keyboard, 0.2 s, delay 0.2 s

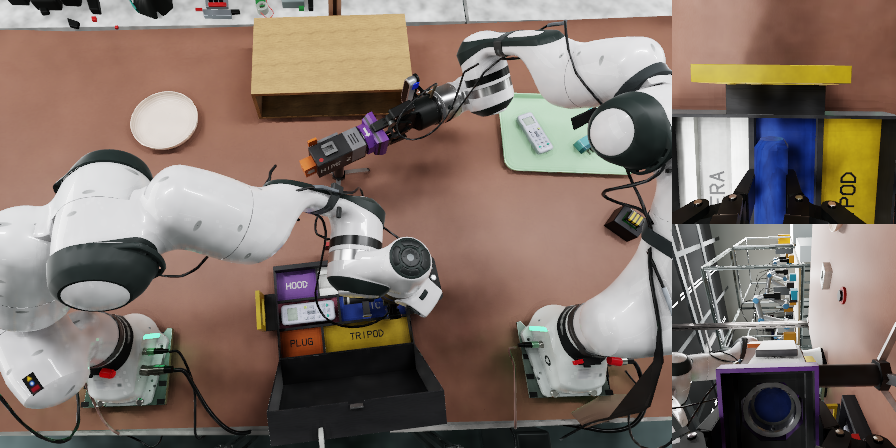R 89 856 525, -89 0 -46, 0 100 1, 69. L 121 981 155, 2 100 -2, 12 -2 -99, 26. Camera 1048, 0 94 33, 100 0 0

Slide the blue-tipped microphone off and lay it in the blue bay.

R> x41 L> f5 x26
